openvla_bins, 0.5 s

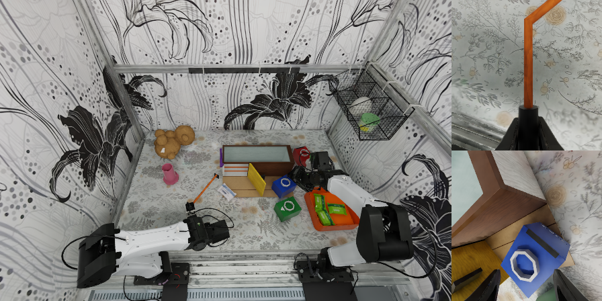R 309 130 932, -29 15 95, 77 63 13, 58. L -122 322 812, -20 23 95, 95 -19 25, 17. Camera 908, 0 -64 -77

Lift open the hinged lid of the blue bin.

112 139 124 159 171 89 169 124 124 132 130 121 119 0
